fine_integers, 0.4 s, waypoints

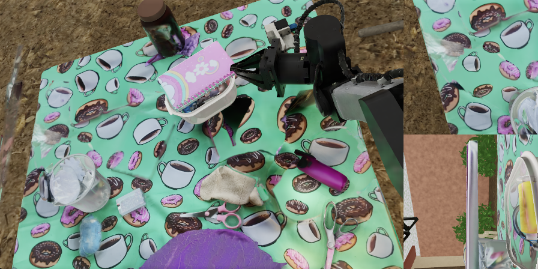R 478 8 112, 8 100 -4, -1 -3 -100, 5. L 278 449 310, 47 1 -88, -1 -100 -1, 93. Camera -1 -204 724, 45 35 -82, 17 -94 -30
47774,754,11212,-16054,751,-540,539,27806,44872,31005,-30402,124,-7541,9320

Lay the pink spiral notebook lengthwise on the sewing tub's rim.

47696,908,10733,-16091,705,-510,0,27800,44869,31005,-30403,123,-7540,9320
